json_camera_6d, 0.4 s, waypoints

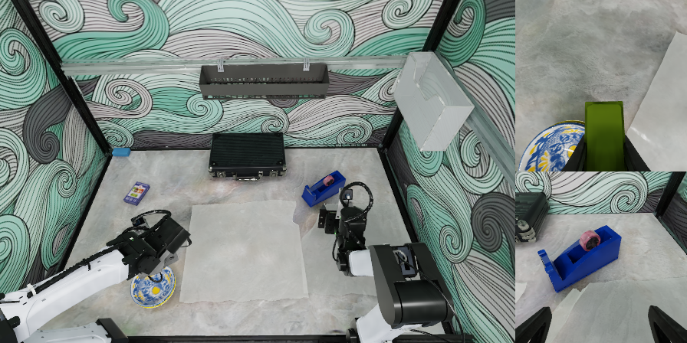R 260 120 945, 10 -43 90, 100 3 -9, 93. L -279 233 826, -25 19 95, 87 -40 30, 31. Camera 896, -1 -65 -76
{"right": {"position": [0.260, 0.120, 0.945], "rotation": [-0.013, -0.903, -0.430, 0.995, 0.030, -0.094], "gripper": 0.093}, "left": {"position": [-0.279, 0.233, 0.826], "rotation": [-0.435, -0.898, 0.068, 0.866, -0.397, 0.304], "gripper": 0.031}}

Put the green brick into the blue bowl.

{"right": {"position": [0.260, 0.120, 0.945], "rotation": [-0.013, -0.902, -0.431, 0.995, 0.030, -0.095], "gripper": 0.093}, "left": {"position": [-0.294, 0.258, 0.800], "rotation": [-0.430, -0.901, 0.059, 0.862, -0.390, 0.324], "gripper": 0.000}}
